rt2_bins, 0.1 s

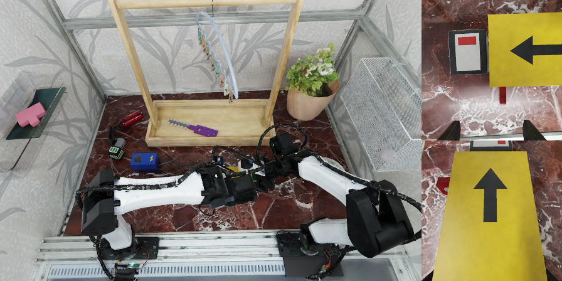R 211 -116 91, 5 71 -70, 100 -5 2, 73. L 140 -2 133, 40 -1 -92, -7 -100 -2, 57. Camera -145 2 867, 56 1 -83, -2 -100 -3

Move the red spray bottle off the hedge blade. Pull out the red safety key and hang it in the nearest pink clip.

0 128 128 128 128 128 128 169 128 126 127 127 129 128 94
